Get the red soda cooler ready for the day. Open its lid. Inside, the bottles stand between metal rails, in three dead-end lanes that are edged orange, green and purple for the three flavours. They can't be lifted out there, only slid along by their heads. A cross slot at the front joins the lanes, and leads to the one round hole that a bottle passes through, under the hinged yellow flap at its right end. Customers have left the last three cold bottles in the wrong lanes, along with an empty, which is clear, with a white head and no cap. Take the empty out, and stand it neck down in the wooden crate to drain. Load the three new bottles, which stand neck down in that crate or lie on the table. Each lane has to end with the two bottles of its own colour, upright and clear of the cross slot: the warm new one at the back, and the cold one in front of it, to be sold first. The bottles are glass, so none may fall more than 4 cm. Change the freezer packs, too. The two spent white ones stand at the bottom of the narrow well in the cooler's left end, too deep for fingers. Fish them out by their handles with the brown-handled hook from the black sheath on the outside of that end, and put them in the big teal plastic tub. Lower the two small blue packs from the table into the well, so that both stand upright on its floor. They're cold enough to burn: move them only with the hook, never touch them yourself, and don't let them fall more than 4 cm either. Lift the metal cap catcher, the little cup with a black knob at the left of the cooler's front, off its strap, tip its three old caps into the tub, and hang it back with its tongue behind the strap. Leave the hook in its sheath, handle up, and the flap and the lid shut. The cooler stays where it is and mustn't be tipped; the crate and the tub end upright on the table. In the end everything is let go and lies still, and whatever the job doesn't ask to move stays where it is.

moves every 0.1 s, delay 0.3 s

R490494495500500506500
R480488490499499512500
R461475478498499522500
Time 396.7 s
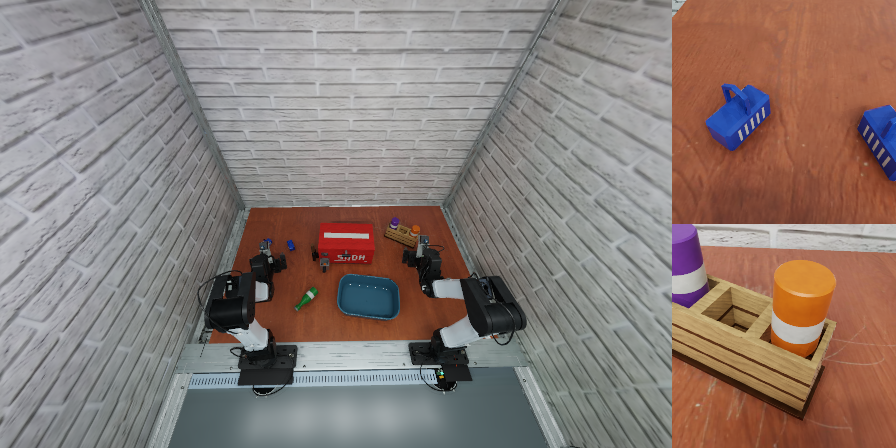C550 R588706385509540591600493493094 L425712378485544589599501516094

R446464470497498530500
R435464462492496532491
R434470459487495529491
R432477459481494521485
R431482459478493514489
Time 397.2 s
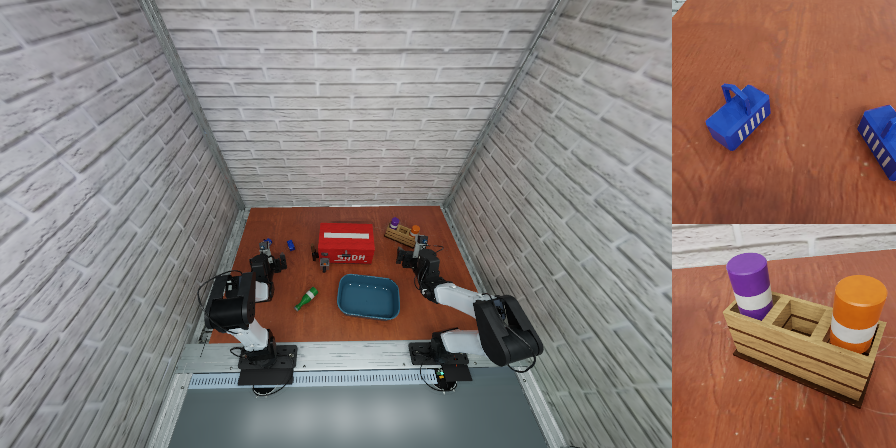C550 R575696378496540591599513499092 L425712378485544589599501516094

R431486461476494504484
R432488463476496497489
R433493468478499488489
R436496470481502482494
R447501477488507476500
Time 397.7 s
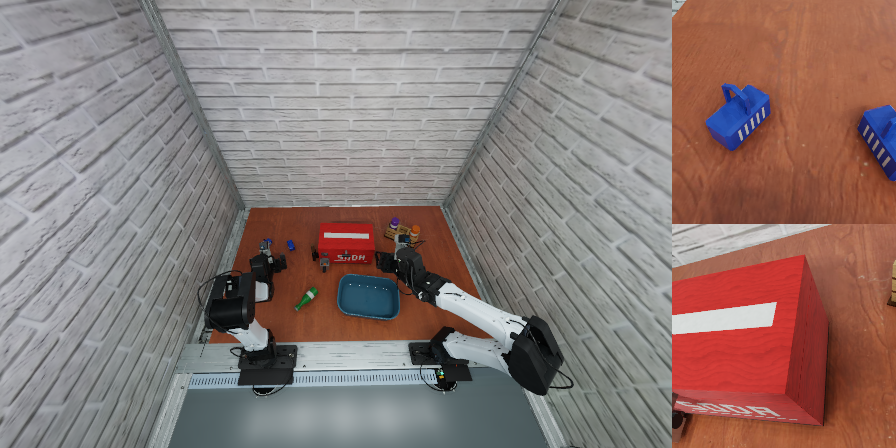C550 R541683363469553579592536512068 L425712378485544589599501516094

R457503484494511473500
R479509496500514473500
R495511505503514475500
R512512513504512482500
R515509518505509488500
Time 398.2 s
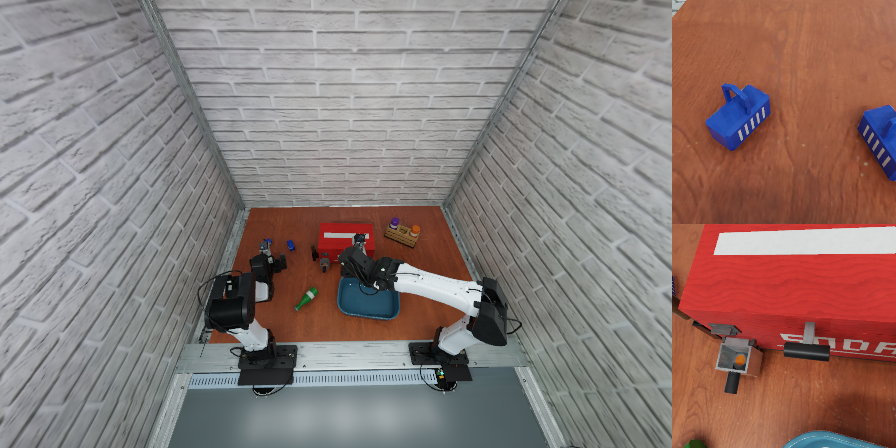C550 R509681353478572566598519511060 L425712378485544589599501516094

R514503514504506493500
R509498510504504496500
R507498506504503496500
R505497504503502497500
R504498504503502497500
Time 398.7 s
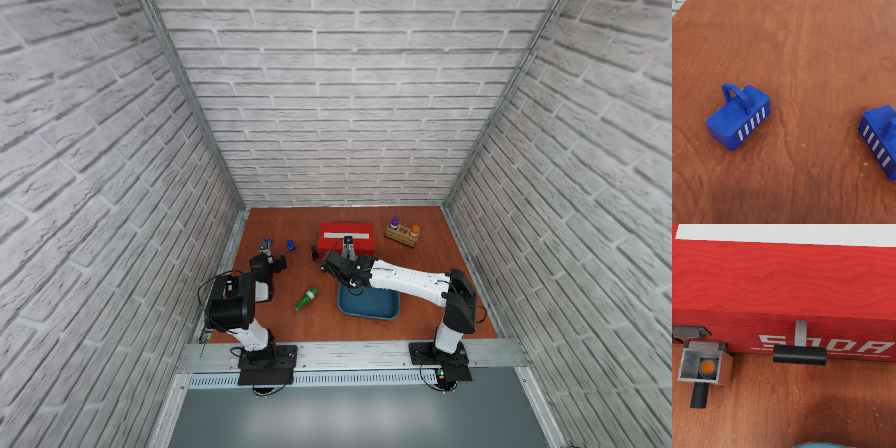C550 R508686355496573568600503502060 L425712378485544589599501516094

R504498503503502497500
R503498503502502497500
R502499502
hold
R500497500
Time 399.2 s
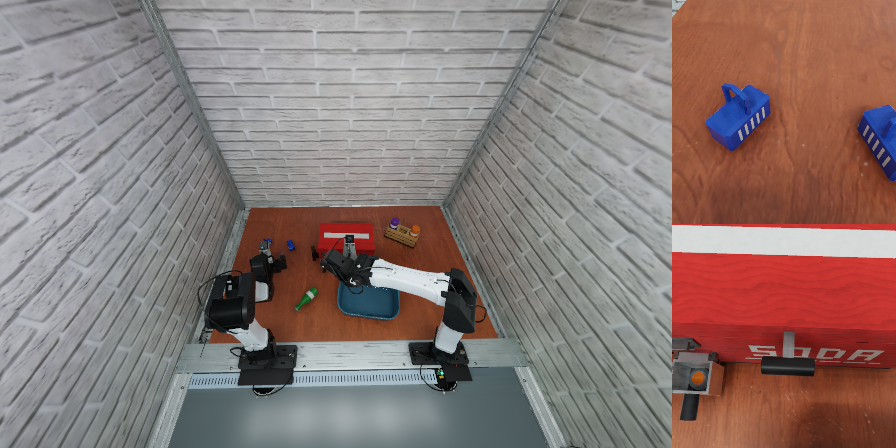C550 R509686357499572570600501501060 L425712378485544589599501516094

R500497500
R499498500
hold
hold
hold
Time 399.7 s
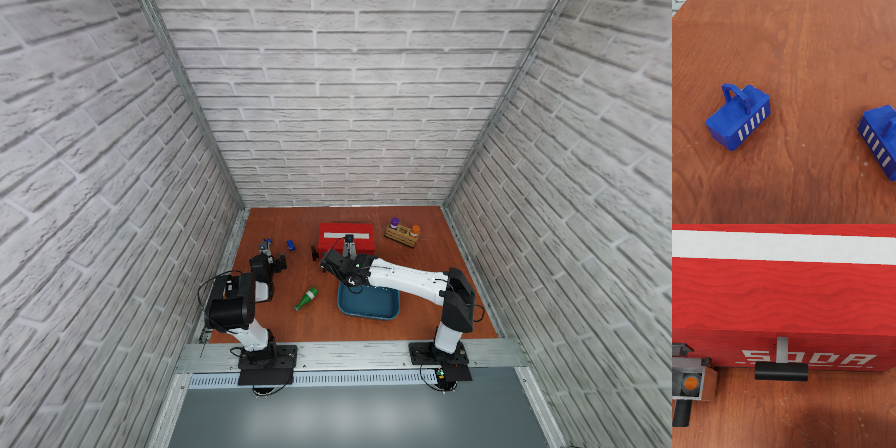C550 R510686357501571570600499499060 L425712378485544589599501516094

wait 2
R500507505
R500513511
R500522519
R500529524500500500500
R500535526499500500500
R498535525
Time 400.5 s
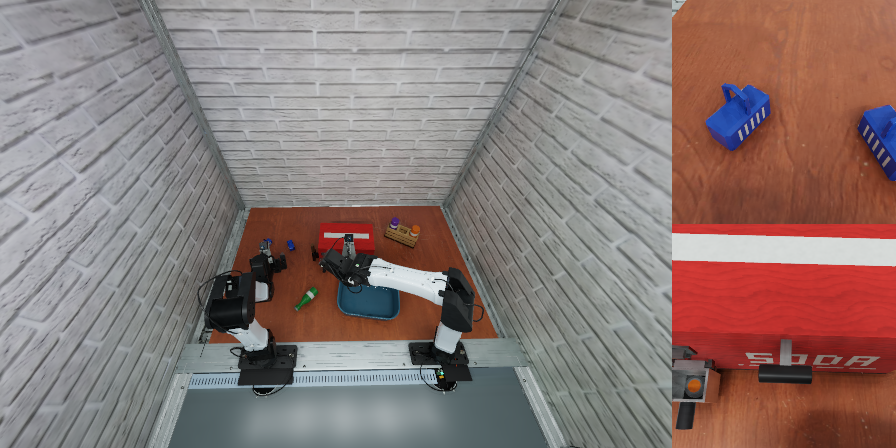C550 R509686358501571571600500499060 L425712378485544589599501516094

R496528520
R496522515499498501500
R496514508
R496511503
R497508501498497501500
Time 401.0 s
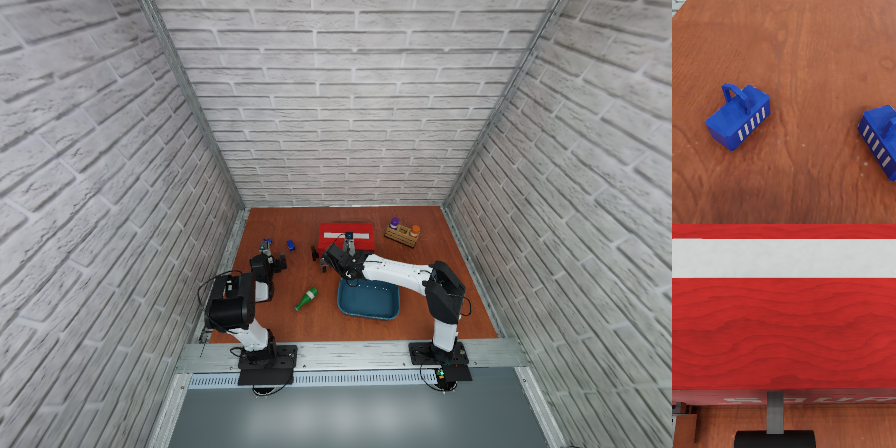C550 R510696369504570571600499495060 L425712378485544589599501516094

R498507500498497500500
R499507500498498500500
R499507499
R500507499
R500506499
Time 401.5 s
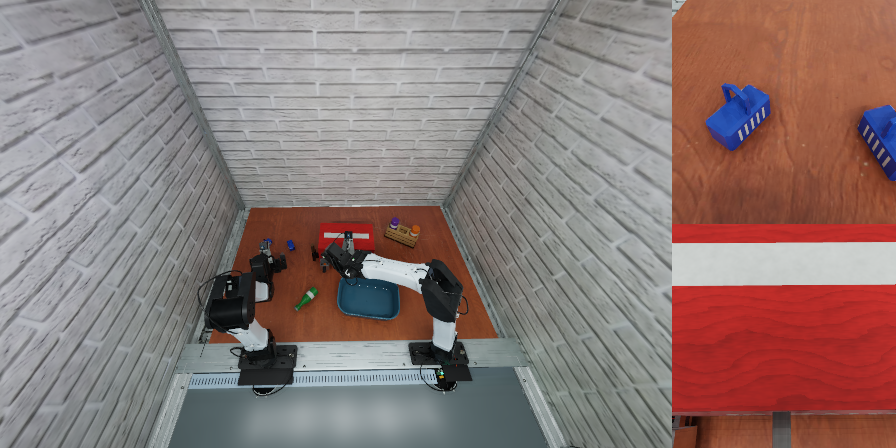C550 R509698370503570571600500496060 L425712378485544589599501516094

R501505499
R500502500
R501501500
hold
R501500500500500500471
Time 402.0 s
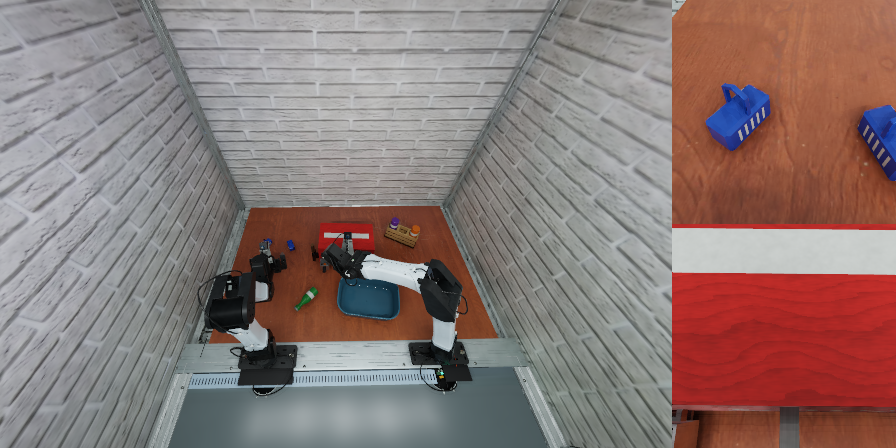C550 R509699370502571570600500497060 L425712378485544589599501516094

R500500500500500500471
R500499500500500500484
R500499500500500500495
R500499500500500500495
R500499500500500500495
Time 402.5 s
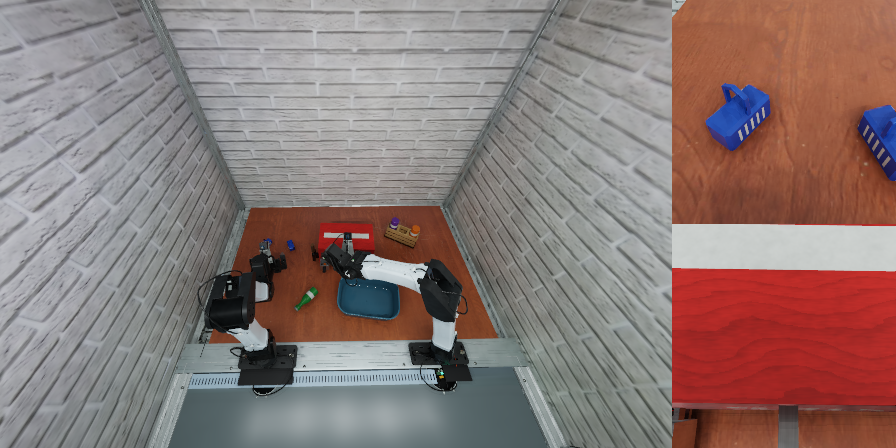C550 R509700370502571570600500498036 L425712378485544589599501516094

R500487502502500500505
R500476504505500500500
R501458510508500500500
R502441517511500500500
R503426527515500499500
R503418535518500499500
R503417546521500499500
R503421554522500499500
R503434560521500499500
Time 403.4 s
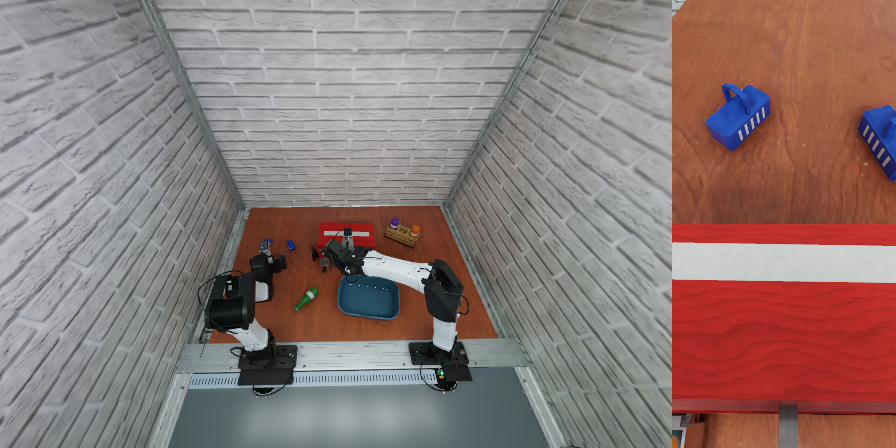C550 R509692371502571571600499497036 L425712378485544589599501516094

R503449559518500499500
R503463558515500499500
R502471559514500499500
R502479561513500499500
R502485561512500499500
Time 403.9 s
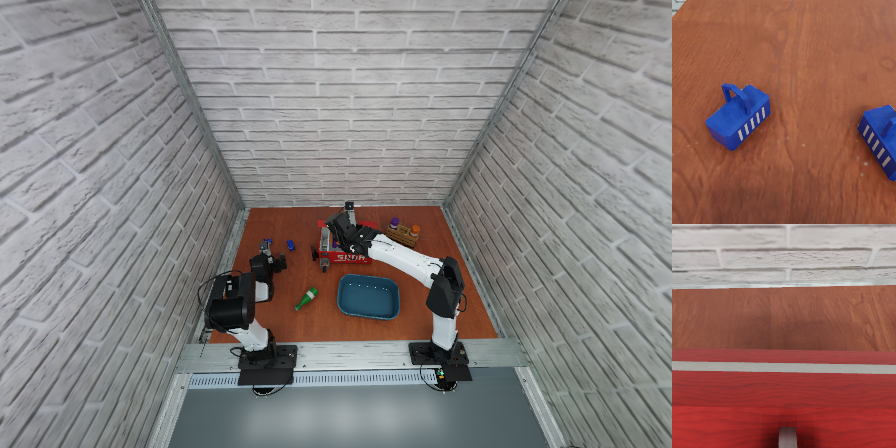C550 R509668390502553585600500498036 L425712378485544589599501516094

R502493559512500499500
R501499556511500499500
R501502544509500499500
R500503534507500500500
R499501519505500500500
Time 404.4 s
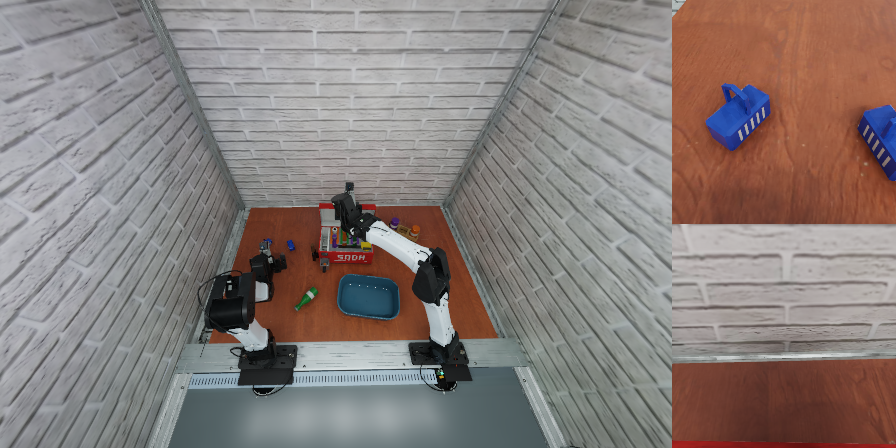C550 R510661413502540592600500498036 L425712378485544589599501516094

R499500509
R499498504
R499498503
R499498503
R499498502
